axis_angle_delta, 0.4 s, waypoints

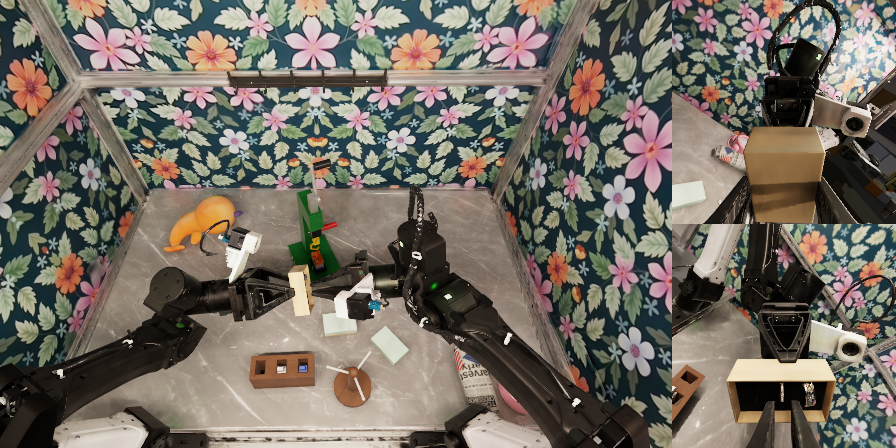R 196 -28 328, -1 99 -16, 66 12 74, 11. L 200 20 320, 1 -99 16, -75 10 66, 46. Camera -125 -60 885, 64 0 -77, -1 -100 -1

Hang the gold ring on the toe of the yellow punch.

right position: -0.1 1.0 -0.2; rotation: -0.44 0.88 0.20 0.2; gripper: 1.0
left position: 0.0 0.0 0.0; gripper: 4.3
